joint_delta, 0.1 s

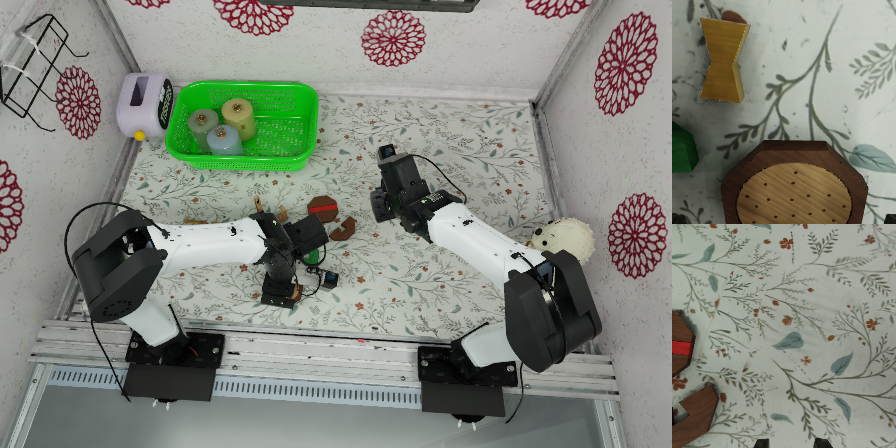R joints 32 83 52 -20 9 9, 335 -127 135, 63 18 -75, 33 -94 4, 21. L joints -55 94 54 -48 1 41, 152 81 36, 2 -3 -100, -99 11 -2, 93. Camera -164 -44 912, 48 3 -88, 6 -100 0

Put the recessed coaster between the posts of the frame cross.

R500500500500500500501 L502520474527499497501
